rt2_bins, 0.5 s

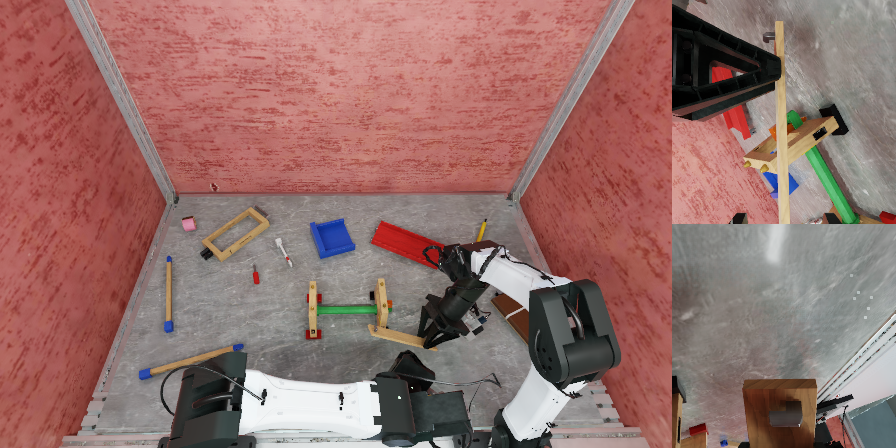R 211 -166 89, -39 49 -78, -92 -21 33, 27. L 137 -100 161, 73 -23 -64, -48 49 -73, 33. Camera -101 51 885, 63 -2 -77, -1 -100 1

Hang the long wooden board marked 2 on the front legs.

0 124 136 132 134 129 131 255 128 128 128 127 128 128 168
